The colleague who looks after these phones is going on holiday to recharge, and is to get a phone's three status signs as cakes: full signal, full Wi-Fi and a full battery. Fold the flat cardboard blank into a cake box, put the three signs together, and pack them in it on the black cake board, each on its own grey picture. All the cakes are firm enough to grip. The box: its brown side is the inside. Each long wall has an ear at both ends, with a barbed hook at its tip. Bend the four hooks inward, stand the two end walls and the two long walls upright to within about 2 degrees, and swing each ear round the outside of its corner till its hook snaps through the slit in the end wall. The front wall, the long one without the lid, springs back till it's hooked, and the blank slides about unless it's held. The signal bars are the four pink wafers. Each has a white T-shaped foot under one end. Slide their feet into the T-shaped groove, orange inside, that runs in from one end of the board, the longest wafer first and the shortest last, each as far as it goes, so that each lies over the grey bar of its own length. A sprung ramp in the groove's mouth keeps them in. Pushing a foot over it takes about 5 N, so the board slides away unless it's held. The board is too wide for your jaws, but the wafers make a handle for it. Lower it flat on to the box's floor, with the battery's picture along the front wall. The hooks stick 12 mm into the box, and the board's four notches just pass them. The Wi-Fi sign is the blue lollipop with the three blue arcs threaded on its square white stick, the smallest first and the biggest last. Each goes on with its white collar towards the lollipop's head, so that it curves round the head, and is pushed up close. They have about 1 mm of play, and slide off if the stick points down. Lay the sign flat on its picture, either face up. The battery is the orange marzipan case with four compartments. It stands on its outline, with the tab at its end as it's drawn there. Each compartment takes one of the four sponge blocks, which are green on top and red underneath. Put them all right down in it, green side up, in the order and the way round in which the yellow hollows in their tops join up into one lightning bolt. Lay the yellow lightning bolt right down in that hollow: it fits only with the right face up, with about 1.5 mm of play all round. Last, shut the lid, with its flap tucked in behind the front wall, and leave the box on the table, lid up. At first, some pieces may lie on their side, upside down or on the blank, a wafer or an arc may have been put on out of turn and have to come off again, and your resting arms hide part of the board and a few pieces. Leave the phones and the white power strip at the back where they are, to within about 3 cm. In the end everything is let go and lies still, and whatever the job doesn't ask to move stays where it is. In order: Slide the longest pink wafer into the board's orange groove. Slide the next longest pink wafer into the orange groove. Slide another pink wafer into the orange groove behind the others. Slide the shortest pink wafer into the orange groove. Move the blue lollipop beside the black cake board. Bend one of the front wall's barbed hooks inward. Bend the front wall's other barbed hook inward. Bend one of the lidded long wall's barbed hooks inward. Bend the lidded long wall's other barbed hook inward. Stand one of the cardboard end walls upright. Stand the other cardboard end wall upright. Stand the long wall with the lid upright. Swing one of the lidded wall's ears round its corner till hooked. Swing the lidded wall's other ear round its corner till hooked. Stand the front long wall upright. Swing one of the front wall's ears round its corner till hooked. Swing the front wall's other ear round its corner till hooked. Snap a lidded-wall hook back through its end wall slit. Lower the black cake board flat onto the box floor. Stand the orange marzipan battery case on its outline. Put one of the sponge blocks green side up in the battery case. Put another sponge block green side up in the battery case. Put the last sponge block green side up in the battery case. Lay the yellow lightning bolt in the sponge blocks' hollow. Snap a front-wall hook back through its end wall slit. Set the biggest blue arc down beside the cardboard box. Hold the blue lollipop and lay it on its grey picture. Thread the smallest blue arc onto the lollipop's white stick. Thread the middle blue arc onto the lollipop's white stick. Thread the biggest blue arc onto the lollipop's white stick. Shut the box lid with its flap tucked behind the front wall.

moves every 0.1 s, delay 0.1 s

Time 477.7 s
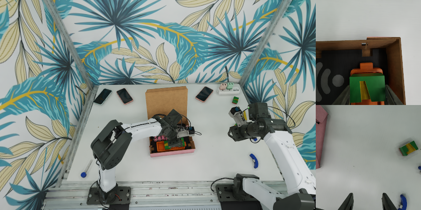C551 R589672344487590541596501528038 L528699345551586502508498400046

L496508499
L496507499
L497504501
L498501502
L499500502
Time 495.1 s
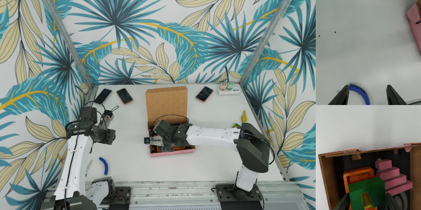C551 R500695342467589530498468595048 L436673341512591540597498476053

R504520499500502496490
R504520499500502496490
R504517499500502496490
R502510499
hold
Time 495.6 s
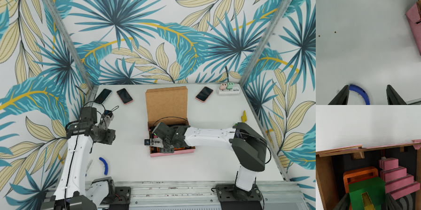C551 R501700341470591530499468595048 L436673341512591540597498476053

hold
hold
hold
hold
R501501499501499501490
R500502499502499502490
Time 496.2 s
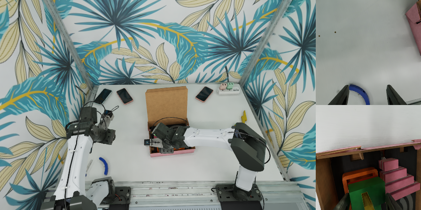C551 R501700342470590531500467594048 L436673341512591540597498476053

R500503499
R500503498
R501504497
R501507496
R501509495
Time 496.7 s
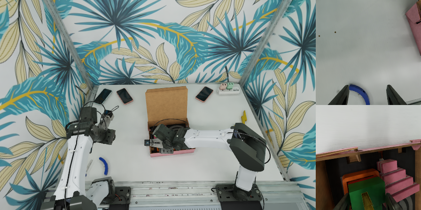C551 R500701343469588535501464593048 L436673341512591540597498476053

R501512495
R502512494497498498490
R502511494497498498490
R503511493497498498490
R503511493497498498490
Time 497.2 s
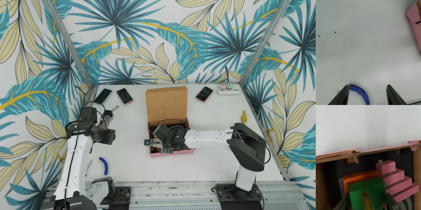C551 R500701343468587536502462593048 L436673341512591540597498476053

R503511493496498497490
R503511493496498497490
R503511493496498497490
R503511493496498497490
R503510493496498497490
R503510493496498497490
R503510493496498497490
R503510493496498497490
R503510493496498497490
R502504496496498497490
R500498500496498497490
R501497500496500497490
R502496499497502499490
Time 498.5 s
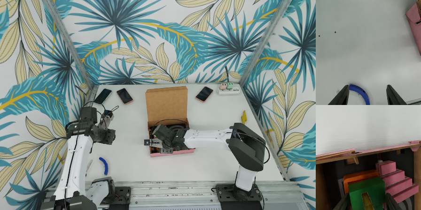C551 R500702343469588536501463593048 L436673341512591540597498476053

R503494499498503500490
R504493499498504500490
R503493500498504500490
R503493499498504500490
R503493499498503500490
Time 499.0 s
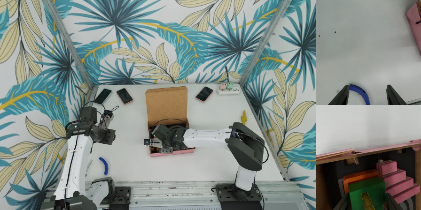C551 R500702343469589535502464593048 L436673341512591540597498476053

R503493500
R503493500
R502493500
R501493501
R500493502
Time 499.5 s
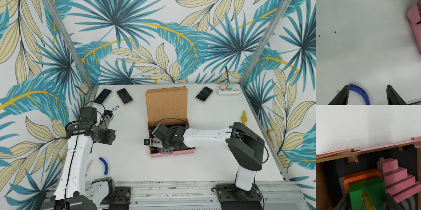C551 R501702343471590533504466594048 L436673341512591540597498476053

R499494503
R499494503
R498494503
R498494503
R498494503
R498495503
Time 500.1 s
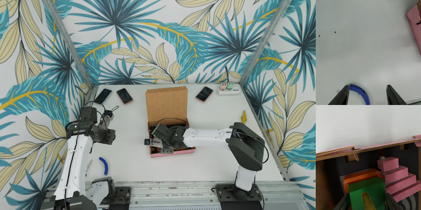C551 R501702342472590533504467594048 L436673341512591540597498476053

R497495504
R497495504502500502490
R497496503
R497496503
R497497503
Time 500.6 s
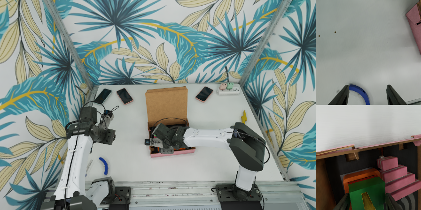C551 R501701342472590533504467594048 L436673341512591540597498476053

R497499503
R497499502
R497500501
R502502499
R507503497500498500490
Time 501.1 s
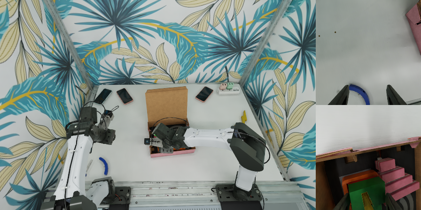C551 R500700343470589533504466594048 L436673341512591540597498476053

R507504497
R507505496
R505505498
R505506497
R505506497
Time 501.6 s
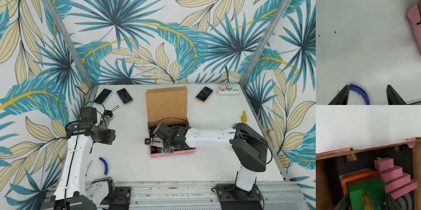C551 R501700343469589534504465594048 L436673341512591540597498476053

R505506497
R504505497
R503503498
R502502499
hold
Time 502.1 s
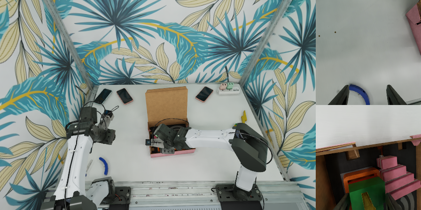C551 R502701342469589533503466594048 L436673341512591540597498476053

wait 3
R501501500
R501500500
R501500501
hold
hold
R501502501
R501504500
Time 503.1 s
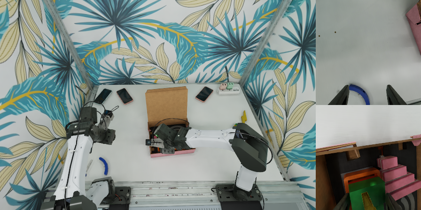C551 R502701342469589533503466594048 L436673341512591540597498476053

R501507501
R500509501
R500512501
R499514501
R500514501
R500513500
R500513499
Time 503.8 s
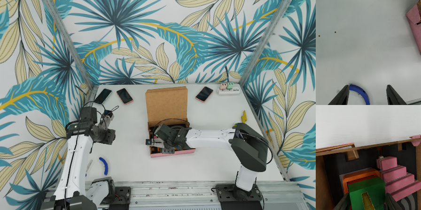C551 R502701342468589533503466594048 L436673341512591540597498476053

R500513499
R500513499
R500513499
R500512499
R502511497
R503510497
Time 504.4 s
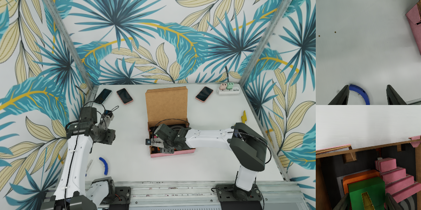C551 R501702343468588534504465594048 L436673341512591540597498476053

R503510497
R503509497
R503509497
R503509497
R503509497
R503509497
R503509497
R503509497
R504509497
R502503498
R500497499
R501496499
R503495500
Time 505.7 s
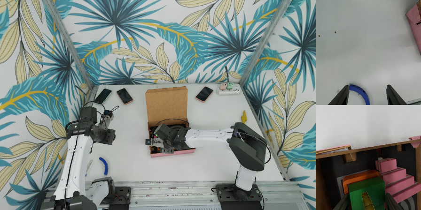C551 R501702344468588534503465594048 L436673341512591540597498476053

R504494500
R505493499
R504493498
R504493498
R504493499
R504493498
R504493499
R503493499
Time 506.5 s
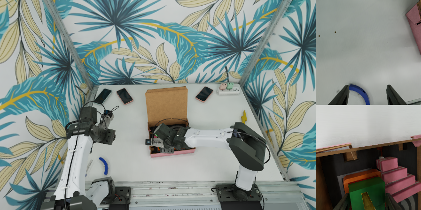C551 R502702343470589533503466594048 L436673341512591540597498476053

R501493500
R500493500
R498494501
R496494502
R495494502
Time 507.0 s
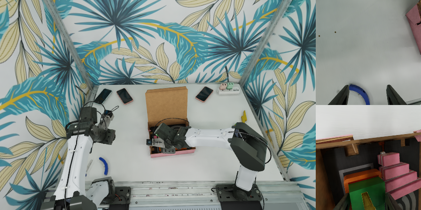C551 R503702343472590532502467594048 L436673341512591540597498476053

R495495503502500502490
R495495503502500502490
R496496503502501502490
R497497502502501502490
R499498502502501503490
R500500502
R502503501
R504507499
R503511499
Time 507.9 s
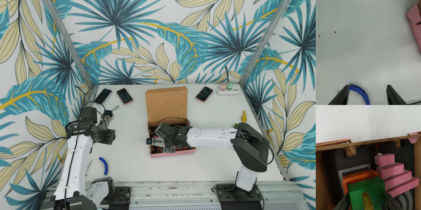C551 R503700343470589533503466594048 L436673341512591540597498476053

R501512499
R499513500
R499516500
R500515500
R500515500
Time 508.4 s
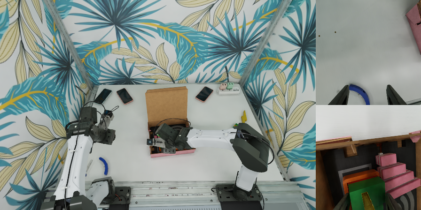C551 R503701343469589534503466594048 L436673341512591540597498476053

R500514500
R500514500
R501514500
R501515500
R501514499
R501512498
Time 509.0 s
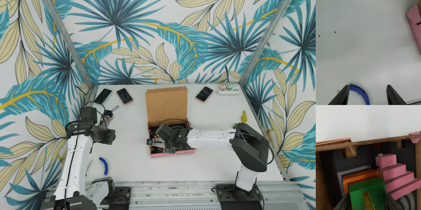C551 R503702343468588534503465594043 L436673341512591540597498476053

R502508500
R502508500
R502508501
R502508501
R502508500
R502508500
R502508500
R502508501
R502508501
R502508500
R502509500
R502511500
R502513501
R502514501
R503514500
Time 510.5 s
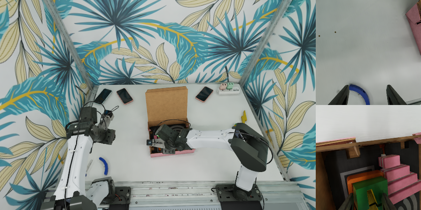C551 R502703343468588534503465594037 L436673341512591540597498476053

R503514500
R503514499
R503514499499500497500
R504514499499501497500
R504514499499501497500
R504514499499501497500
R504514499499501497500
R504514499499501497500
R504514499499501497500
R504514500499501497500
R504514500499501497500
R504514500499501497500
R501506499499500497500
R499497499499500497500
R502496502499502497500
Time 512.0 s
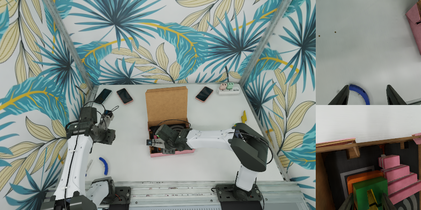C551 R502703343467588534503465594037 L436673341512591540597498476053

R505494505499503497500
R506493507500505498500
R507491507500505498500
R506491507500505499500
R505491507500504499500
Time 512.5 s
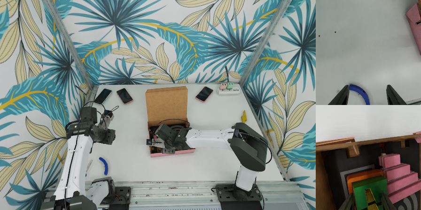C551 R503703343469589533504466594037 L436673341512591540597498476053

R504491506501503499500
R504491506501503499500
R504492506501503499500
R504491506501503499500
R504492506
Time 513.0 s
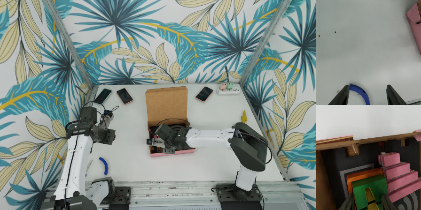C551 R503702343470590533505467594037 L436673341512591540597498476053

R503493506
R502494505
R501495504
R500495504
R500496503
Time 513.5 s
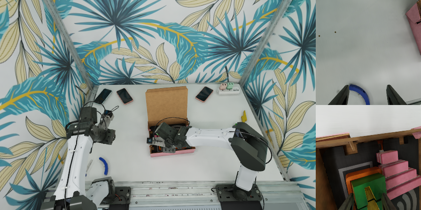C551 R504702344471590533506468594037 L436673341512591540597498476052

R500496503
R500496502
R499497502
R499498501
hold
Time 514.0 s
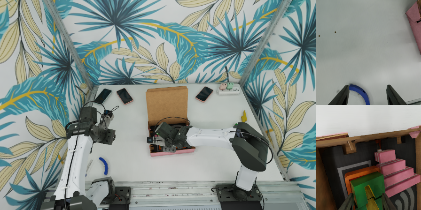C551 R504701344472590534507466594037 L436673341512591540597498476052

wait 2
R499481500
R499462499
R499446498
R499442492
R502466474489511499500
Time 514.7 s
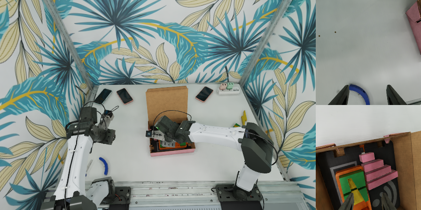C551 R502686348469586540510461591037 L436673341512591540597498476052

R505492460479525499500
R506513447474539499500
R505522440472548499500
R505526440475555499500
R508525442478560498500
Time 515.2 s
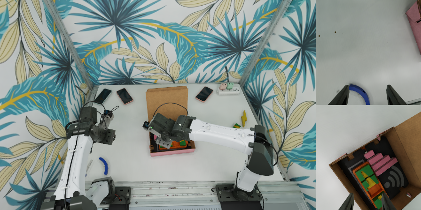C551 R500675341474589538541474587037 L436673341512591540597498476052

R510521444484564498500
R511518445489565498500
R512517445495566498500
R514516446500566498500
R517524456502555493500
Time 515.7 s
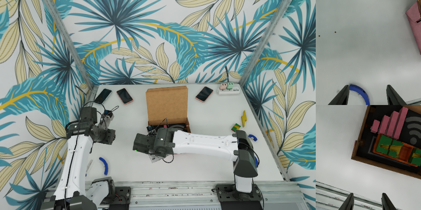C551 R497677321496594535594492533037 L436673341512591540597498476052

R519533465502545488500
R522545479500529480500
R521553486497517475500
R521556489494508472500
R520555489492503471500
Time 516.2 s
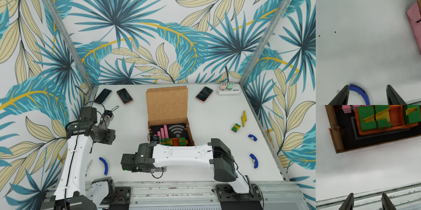C551 R497686313517592535598486490037 L436673341512591540597498476052

R519538488493501477500
R519523487493501483500
R520509486494501487500
R518506486494500489500
R518506486494500489500
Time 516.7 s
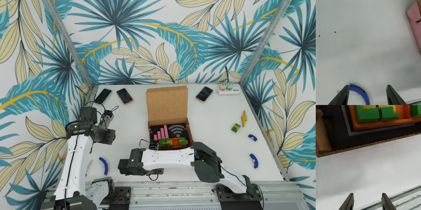C551 R498699314532589534595471487037 L436673341512591540597498476052

R518507486494500489500
R517507488495500490500
R514507491496500491500
R510506493497500493500
R506504495499500496500
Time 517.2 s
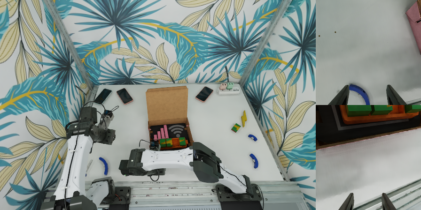C551 R501699312538588529592464488037 L436673341512591540597498476052

R503502497
hold
hold
R498498501
R498498501
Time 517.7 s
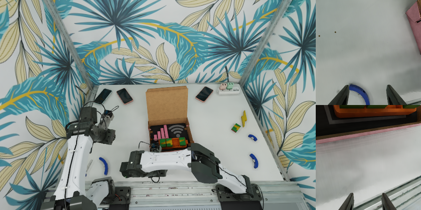C551 R503701310541587529591461488037 L436673341512591540597498476052

R498498501
R498498501
R498498501
R498498501
R498498501
R498498501
R498477501502499507500
R498456501504499513500
R509452506504506515500
R519457512503513516500
R534478520500521512505
R542497526497528509505
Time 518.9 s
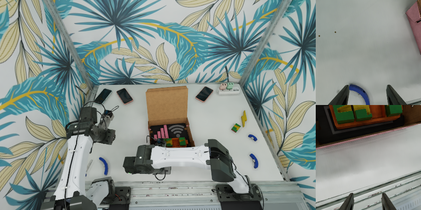C551 R506687311530591529595474482038 L436673341512591540597498476052

R548505529495533510506
R549505528495535512500
R553502528496538515505
R555501530496541517500
R558502532497543518506
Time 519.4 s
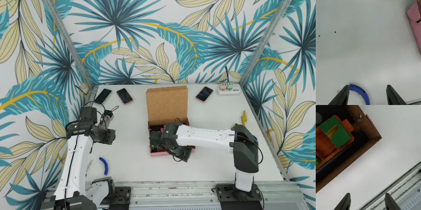C551 R531687324531594511579480443047 L436673341512591540597498476052

R559504534498544518500
R558504534499542518505
R558504535501541517500
R558504536502540517506
R558504537503539517500
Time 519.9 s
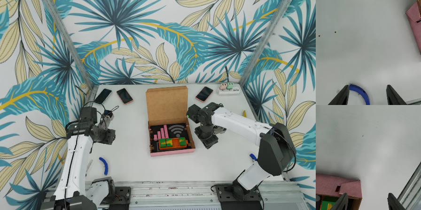C551 R561688339515599495532490406055 L436673341512591540597498476052

R559503538505538517506
R560503539507536516500
R560502540509535516505
R560501542510535515500
R561501547511535514506
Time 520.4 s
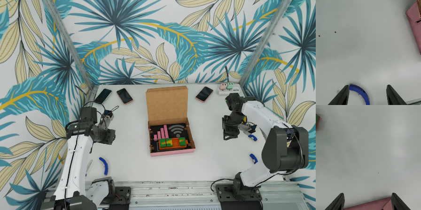C551 R587689351497600496479495402064 L436673341512591540597498476052

R562501551513536513500
R558502548514534512505
R553504544514533511500
R533518533511521508500
R517531525508511505500
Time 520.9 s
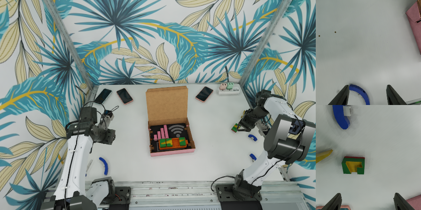C551 R616692365486598513432500426072 L436673341512591540597498476052

R505526517506504503500
R500518512504501503500
R501507511504500502500
R501503510504500501500
R501503508503500501500
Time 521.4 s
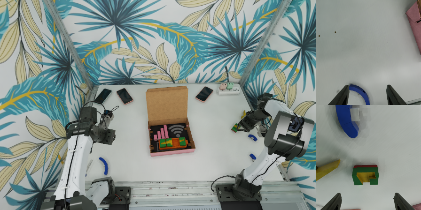C551 R618698369485597517427501431072 L436673341512591540597498476052

R500504507
R500504505
R500503503
hold
hold
